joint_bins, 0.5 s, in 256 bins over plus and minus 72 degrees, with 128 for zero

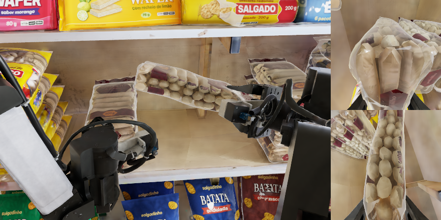R joints -28 51 22 14 -67 -83, 278 -203 226, 77 63 -10, 29 -20 94, 50. L joints -54 91 15 71 -60 83, 295 77 152, 99 12 -4, -3 -5 -100, 51. Camera -249 -23 534, 85 -7 -52, -8 -100 0

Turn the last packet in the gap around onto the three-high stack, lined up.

128 128 128 128 128 128 122 128 128 128 129 128 128 253
